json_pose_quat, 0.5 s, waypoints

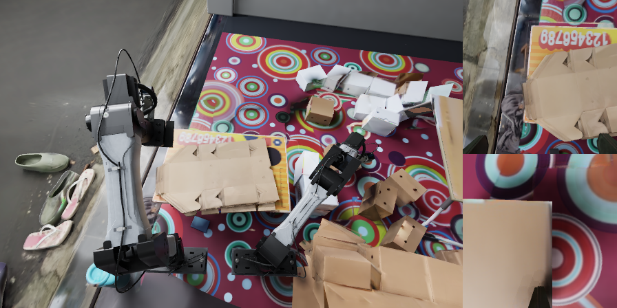R 433 -555 82, 20 -45 -87, -98 -13 -16, 0. L 276 191 506, 48 2 -87, 0 -100 -3, 92. Camera -116 -26 1067, 52 0 -85, 2 -100 2
{"right": {"position": [0.433, -0.555, 0.082], "rotation": [0.103, 0.713, -0.652, 0.235], "gripper": 0.000}, "left": {"position": [0.276, 0.191, 0.506], "rotation": [0.012, -0.968, 0.005, -0.250], "gripper": 0.092}}

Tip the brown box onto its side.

{"right": {"position": [0.414, -0.549, 0.071], "rotation": [0.057, 0.710, -0.655, 0.252]}}
